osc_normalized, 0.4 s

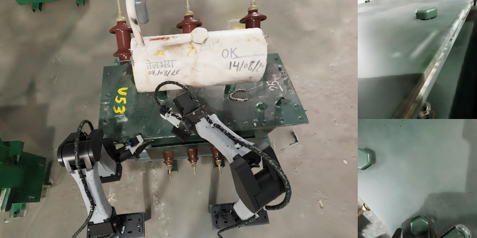R 333 -36 14, 17 31 -94, 76 -64 -7, 24. L 329 101 -67, 46 -86 -21, -89 -45 -11, 17. Camera 58 -22 803, 38 -2 -92, -10 -100 -1

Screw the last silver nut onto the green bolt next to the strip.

[0.032, 0.006, 0.028, 0.005, -0.013, 0.006, 0.48, 0.000, 0.000, 0.000, -0.001, -0.004, -0.002, 0.63]
